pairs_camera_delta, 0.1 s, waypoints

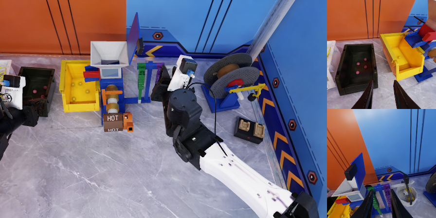R 15 -108 677, -10 -84 54, 93 11 35, 31. L -399 -26 759, 14 -48 87, 99 15 -8, 37. Camera 847, 14 -50 -85

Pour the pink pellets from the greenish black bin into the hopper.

R: position x=+6 y=-3 z=-16 rotation rx=+2.1 ry=-1.5 rz=-0.7 grip=+1 | L: position x=-10 y=-3 z=+11 rotation rx=+3.7 ry=-2.7 rz=-1.6 grip=-1
